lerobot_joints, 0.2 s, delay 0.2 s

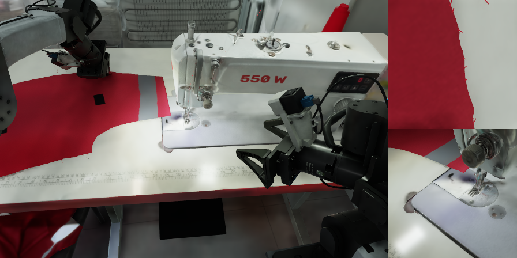R joints 4 15 12 -23 -31 -14, 201 -207 141, 72 58 -38, 62 -78 0, 92. L joints -19 153 137 -45 5 -95, 585 94 17, 43 -24 -87, 86 -20 47, 9. Camera -81 -14 530, 63 -16 -76, -18 -98 6
{"right_j1.pos": 4.3, "right_j2.pos": 15.4, "right_j3.pos": 12.2, "right_j4.pos": -23.3, "right_j5.pos": -31.3, "right_j6.pos": -14.2, "right_grip.pos": 100, "left_j1.pos": -19.0, "left_j2.pos": 153.2, "left_j3.pos": 136.6, "left_j4.pos": -44.6, "left_j5.pos": 4.8, "left_j6.pos": -95.3, "left_grip.pos": 9}

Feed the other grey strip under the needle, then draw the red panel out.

{"right_j1.pos": 4.3, "right_j2.pos": 15.4, "right_j3.pos": 12.2, "right_j4.pos": -23.3, "right_j5.pos": -31.3, "right_j6.pos": -14.2, "right_grip.pos": 100, "left_j1.pos": -15.8, "left_j2.pos": 150.5, "left_j3.pos": 135.1, "left_j4.pos": -48.3, "left_j5.pos": 7.3, "left_j6.pos": -91.8, "left_grip.pos": 0}
